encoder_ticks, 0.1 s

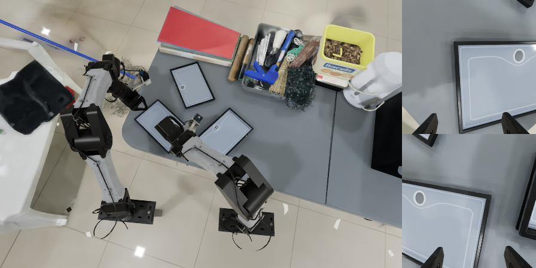R joints 50 105 67 -30 17 79, 299 50 50, 45 9 -89, -46 -83 -32, 65. L joints 10 126 105 -71 24 49, 423 238 70, 4 -40 -91, -63 -72 29, 66. Camera 5 -45 902, 35 2 -94, 9 -100 1
2615,3240,2811,1705,2237,2941,65,2167,3481,3244,1238,2321,2609,66

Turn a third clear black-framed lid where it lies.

2641,3245,2803,1746,2242,3020,66,2160,3516,3244,1249,2337,2664,66
